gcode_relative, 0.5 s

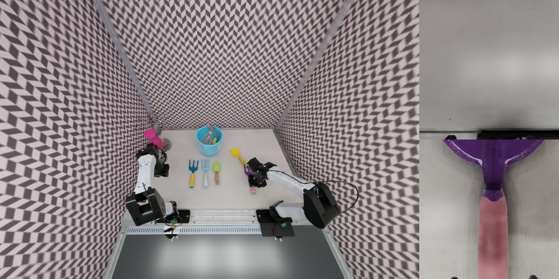R 178 -217 44, 2 1 -100, -1 -100 -1, 49. L 200 373 156, -2 0 -100, -1 -100 0, 50. Camera -113 67 888, 64 1 -77, 0 -100 -2

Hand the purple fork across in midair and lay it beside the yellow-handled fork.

T1 G91 G1 X-4.9 Y-2.5 Z-19.1 A-0.8 B1.2 C-0.2 S50.2
T2 G91 G1 X0.0 Y0.0 Z0.0 A0.0 B0.0 C0.0 S50.2
